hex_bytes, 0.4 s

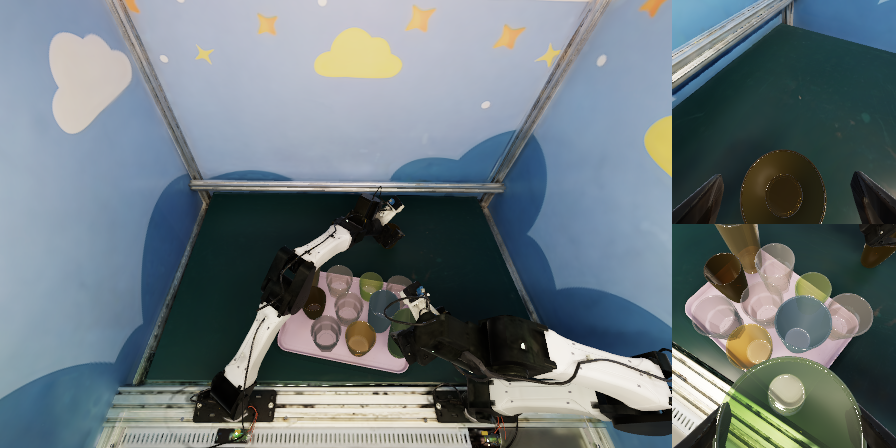R 177 646 235, -34 78 52, 86 3 51, 82. L 204 768 626, 73 52 44, 51 1 -86, 94. Camera 879, 1 77 64, 100 -2 0

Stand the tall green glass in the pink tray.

8007FC8077F97F27F948A7F37F98007F97F88050D5
